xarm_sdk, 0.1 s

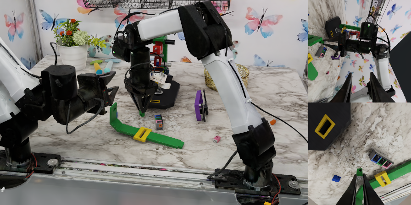R 261 22 52, -1 -2 -100, -72 -69 2, 13. L 125 76 201, 91 -40 0, 7 15 99, 35. Camera -722 -154 617, 87 12 -48, 14 -99 0
right.set_servo_cartesian([261.4, 21.8, 52.2, 178.8, -0.1, -46.2])
right.set_gripper_position(119)
left.set_servo_cartesian([125.5, 75.6, 200.9, 90.1, 9.6, 66.1])
left.set_gripper_position(324)

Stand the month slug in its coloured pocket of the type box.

right.set_servo_cartesian([261.7, 23.7, 65.0, 180.2, 0.2, -46.2])
right.set_gripper_position(33)
left.set_servo_cartesian([125.5, 75.6, 200.7, 90.1, 9.6, 66.1])
left.set_gripper_position(329)
